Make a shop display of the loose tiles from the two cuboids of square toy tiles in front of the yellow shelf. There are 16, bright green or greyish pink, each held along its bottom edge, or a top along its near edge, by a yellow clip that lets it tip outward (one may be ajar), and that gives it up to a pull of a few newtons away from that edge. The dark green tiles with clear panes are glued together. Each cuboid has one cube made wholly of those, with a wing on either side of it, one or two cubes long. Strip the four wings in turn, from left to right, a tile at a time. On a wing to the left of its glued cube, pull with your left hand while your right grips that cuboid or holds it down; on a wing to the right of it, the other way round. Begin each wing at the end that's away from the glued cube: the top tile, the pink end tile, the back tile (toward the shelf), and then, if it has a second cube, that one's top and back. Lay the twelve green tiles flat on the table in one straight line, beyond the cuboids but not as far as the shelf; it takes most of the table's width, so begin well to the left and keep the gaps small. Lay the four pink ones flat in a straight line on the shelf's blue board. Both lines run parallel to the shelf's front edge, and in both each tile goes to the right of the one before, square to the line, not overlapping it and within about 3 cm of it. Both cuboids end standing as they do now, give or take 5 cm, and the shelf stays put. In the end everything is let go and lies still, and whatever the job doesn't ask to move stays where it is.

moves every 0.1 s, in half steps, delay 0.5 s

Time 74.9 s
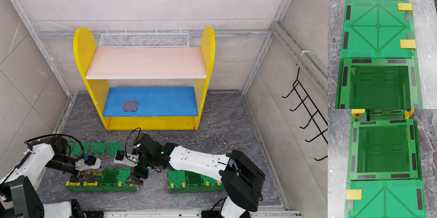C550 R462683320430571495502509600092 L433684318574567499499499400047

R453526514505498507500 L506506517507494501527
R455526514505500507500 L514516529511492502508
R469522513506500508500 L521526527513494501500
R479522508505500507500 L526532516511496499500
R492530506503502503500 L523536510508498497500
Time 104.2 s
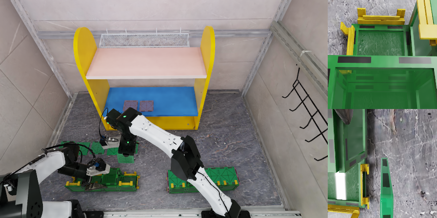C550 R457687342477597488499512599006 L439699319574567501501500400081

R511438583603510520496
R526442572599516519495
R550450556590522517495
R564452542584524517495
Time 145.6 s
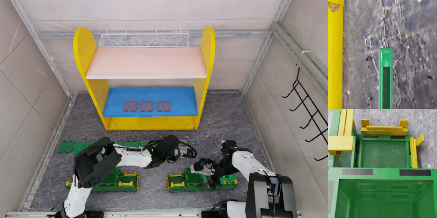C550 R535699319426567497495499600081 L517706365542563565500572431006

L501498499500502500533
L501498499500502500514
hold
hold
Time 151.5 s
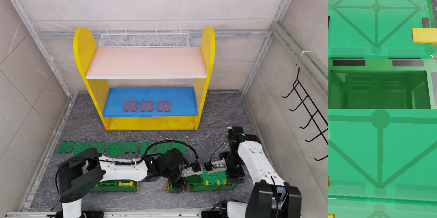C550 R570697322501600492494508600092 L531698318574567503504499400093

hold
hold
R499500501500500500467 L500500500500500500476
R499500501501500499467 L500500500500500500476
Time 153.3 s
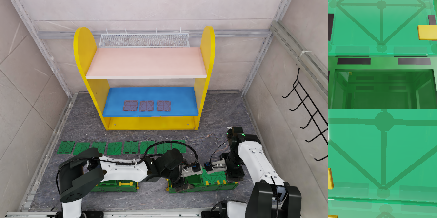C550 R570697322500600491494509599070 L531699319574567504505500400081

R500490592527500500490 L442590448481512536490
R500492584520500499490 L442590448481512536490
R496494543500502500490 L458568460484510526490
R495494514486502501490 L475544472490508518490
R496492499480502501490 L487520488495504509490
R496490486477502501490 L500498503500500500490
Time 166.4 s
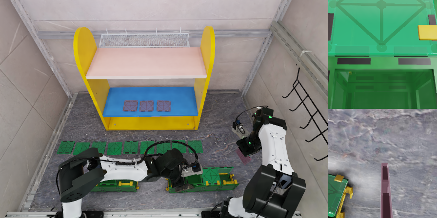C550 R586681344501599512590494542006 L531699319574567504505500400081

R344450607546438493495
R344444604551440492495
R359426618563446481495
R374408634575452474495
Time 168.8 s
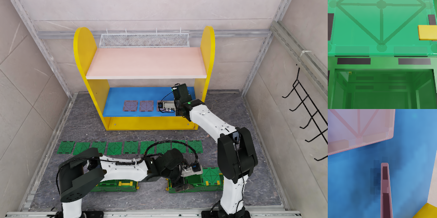C550 R522671406499566575498425566006 L531699319574567503505500400081

hold
hold
hold
R500498500500500500540
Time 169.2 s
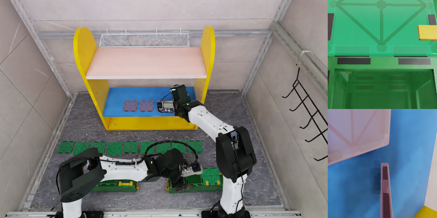C550 R521672407500564577499423564006 L531699319574567503505500400081

R500498500500500500540
R500498500500500500540
R500498500500500500531
R500498500500500500523
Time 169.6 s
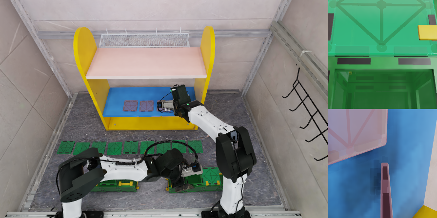C550 R521672408500564577500423564006 L531699319574567503505500400081

R500498500500500500508
hold
hold
hold
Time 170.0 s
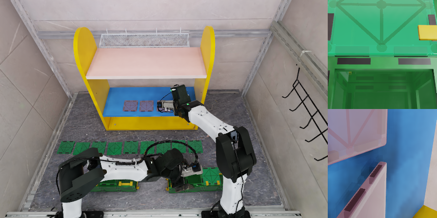C550 R521672408500564577500423564058 L531699319574567503505500400081

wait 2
R505478477
R510460453
R512456433494500497500
R516456420490498493500
R518470414477484490500
R524494405462470482500
R546550380439462478500
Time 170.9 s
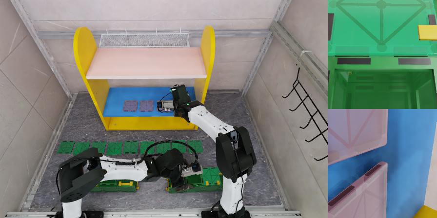C550 R521672407500564577500423564073 L531699319574567503505500400081

R562590360424458477500
R594598351420468481500
R611602344417474484500
R620584344419484491500
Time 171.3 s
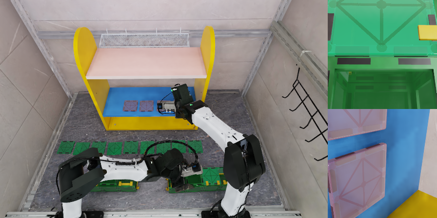C550 R522664397499567574496426567073 L531699319574567503505500400081

R622564344423492498500
R616548336424498507500
R609538323423500514500
R590532320425504521500
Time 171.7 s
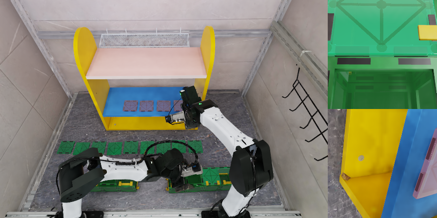C550 R530672384497584555481446582073 L531699319574567503505500400081

R575528319426506528500
R554532342439508529500
R540534366450510528500
R516544399466506523500
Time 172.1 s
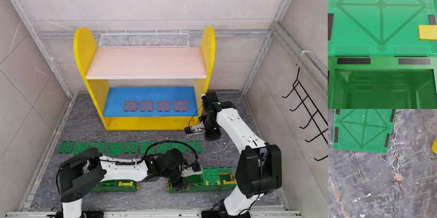C550 R554683364501598520482481596073 L531699319574567503505500400081

R499550424475502518500
R485554436481498515500
R480554444484498515500
R480542463484498515500
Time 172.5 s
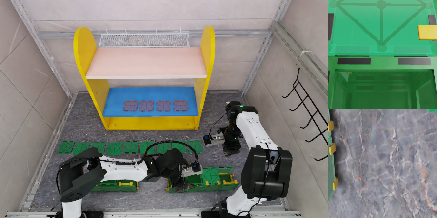C550 R570688346494600494493506600073 L531699319574567503505500400081

R479532478484498515500
R481520483485498513500
R482514475484498512500
R483504471486498512500
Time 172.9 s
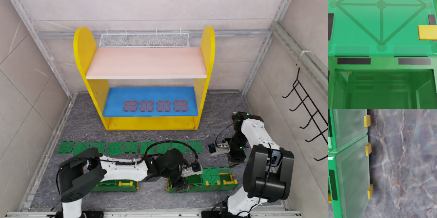C550 R574696337490598485497515599073 L531699319574567503505500400081

R483500468484498512500
R481500467484498512500
R481500467484498512500
R484500467485498511500
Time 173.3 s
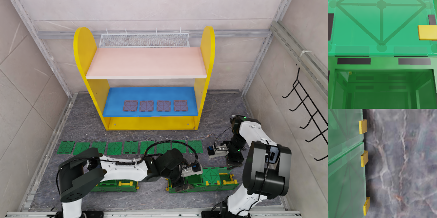C550 R573701338489598484496516599073 L531699319574567503505500400081

R489498471486498509500
R492498476489498506500
R494500483492500503500
R498500490
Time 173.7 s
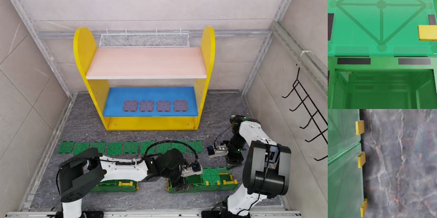C550 R573701338488598484496516599073 L531699319574567503505500400081

R500502494
hold
hold
hold
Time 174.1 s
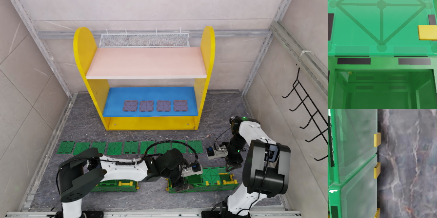C550 R571701335484597479494520598073 L531699319574567503505500400081

hold
hold
hold
hold
R501500501501500499460
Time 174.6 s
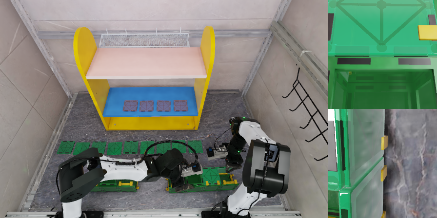C550 R571701334484596477494522597073 L531699319574567503505500400081

R500500503501500499460
R502500504501500499460
R502500504501500499466
R503500503501500499476
R502500504503500500495
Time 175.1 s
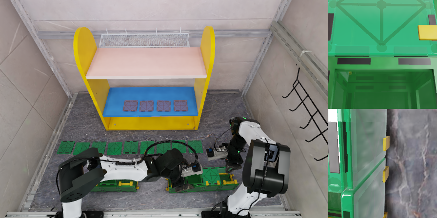C550 R571701334484596477494523597064 L531699319574567503505500400081

R503500506
R502500504
R502500504 L491514498499498507490
R502500504 L483530495498498511490
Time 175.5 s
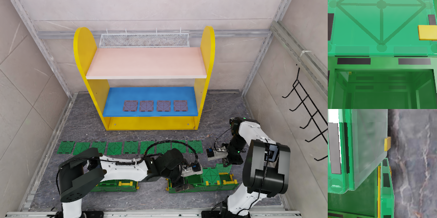C550 R571701333484596476495523597006 L531699319574567503505500400081

R500494508 L464556489493498523490
R499488510506498500496 L444582484488496535490
R498480514507498501496 L437592481488496537490
R499472516507500501496 L431600478487496542490
R500464518507500501496 L431600478487496542490
R498456520507500501496 L430598479487494542490
R498454517 L443584483488496535490
R499456513503500500495 L454570485490496529490
R499464507 L476534494495498514490
R497468494 L500496503501500499490
R495476487494500500495 L499498501
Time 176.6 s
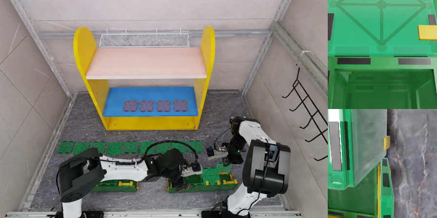C550 R571700334484596477495523597006 L531699319574567504505500400081

R497478489
R497480492
R497482494
R497482492
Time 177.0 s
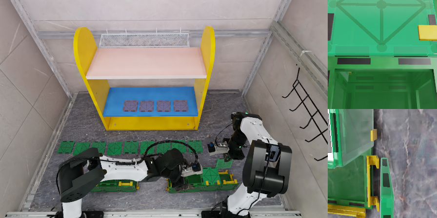C550 R572696337484597480495520598006 L531699319574567504505500400081

R497482492
R497486494
R498490496
R500492497
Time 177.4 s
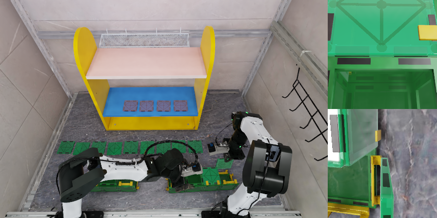C550 R571695337484596479495521598006 L531699319574567504505500400081

R499496499
hold
hold
hold
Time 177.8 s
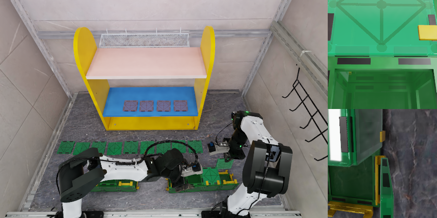C550 R571694336484596477495522597006 L531699319574567504505500400081

hold
R494486524500510503495
R484470548502520507495
R481476575504550517495
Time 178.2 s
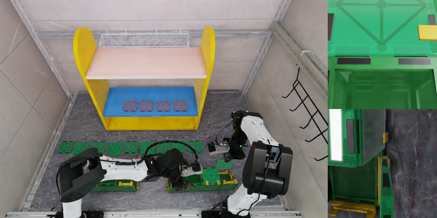C550 R571693336484596477494522597006 L531699319574567504505500400081

R477498582501578528495
R474520568489600539496
R474528565482612543496
R474526568477614549496
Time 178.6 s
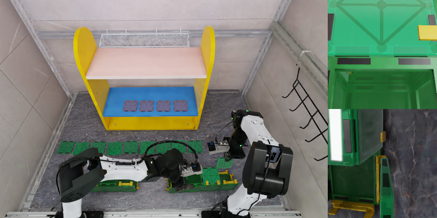C550 R571691338484597479497521598006 L531699319574567504505500400081

R474522571473616554496
R477518571467614557496
R481516569463612558495
R486516566460604559495
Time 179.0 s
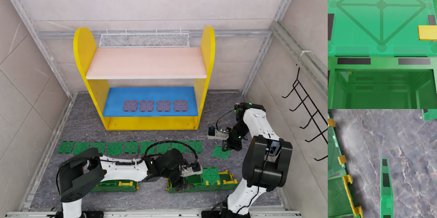C550 R569689347473595487522520596006 L531699319574567504505500400081

R493516564459598560495
R506524559469582553495
R516532557478568545495
R506550541487546532495
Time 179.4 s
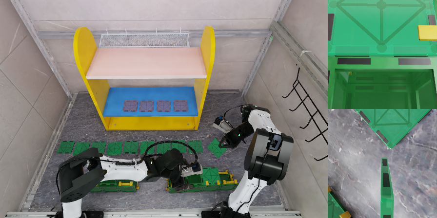C550 R567693355447585497566544561006 L531699319574567504505500400081

R491568525491528525495
R479568508494514519495
R479558502497508516495
R482536505502504513495
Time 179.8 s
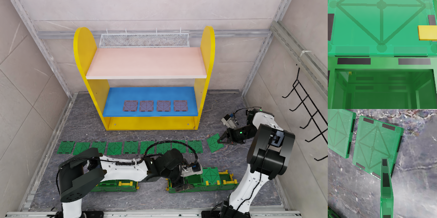C550 R568695363432572510573566517006 L531699319574567504505500400081

R486522509505502513495
R488514511506502511495
R489514509503502511495
R490512508505502510495
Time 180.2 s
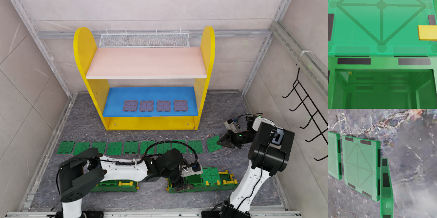C550 R568702364428568515569572501006 L531699319574567504505500400081

R489512506503502511495
R490510505503502508495
R493506502502500507495
R496502502
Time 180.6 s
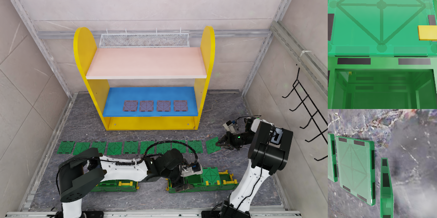C550 R567705364428568515568573499006 L531699319574567504505500400081

hold
hold
hold
hold
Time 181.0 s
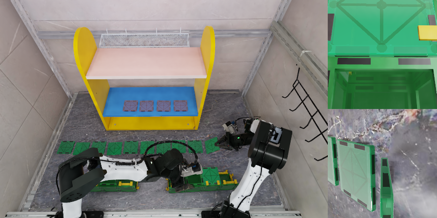C550 R567707364426565516566575499006 L531699319574567504505500400081

R501500499501500499540
R501500499501500499540
R501500499501500499540
R501500499500500500533
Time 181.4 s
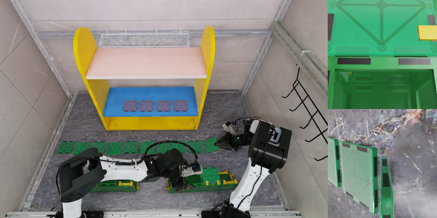C550 R566707365425564517564577499006 L531699319574567504505500400081

R500498500500500500525
R500498500500500500509
hold
hold
